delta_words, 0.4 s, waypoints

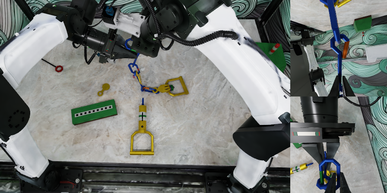R -25 400 358, -38 83 42, 30 -32 90, 6. L -44 456 351, 91 36 -19, 27 -18 95, 6. Camera 698, -2 91 42, 100 2 0

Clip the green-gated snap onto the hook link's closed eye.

R right 1 up 3 away 1 tipaway 1 close 6 L right 1 up 3 near 2 tipaway 0 open 13
